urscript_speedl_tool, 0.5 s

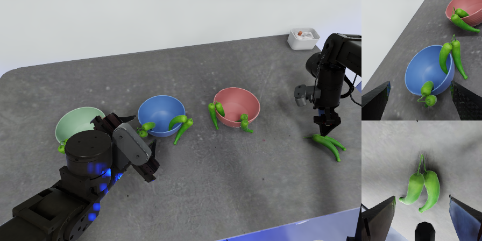R 431 542 365, 22 91 -36, 41 25 87, 62. L -90 421 270, 33 40 86, 62 59 -51, 69. Camera 607, 0 81 58, 100 0 0

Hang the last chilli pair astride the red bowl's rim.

speedl(in_tool([0.006, 0.003, 0.066, 0.01, -0.05, -0.01]), a=5) # right
rq_move(75) # right
speedl(in_tool([0.000, 0.000, 0.000, 0.00, 0.00, 0.00]), a=5) # left
rq_move(54) # left
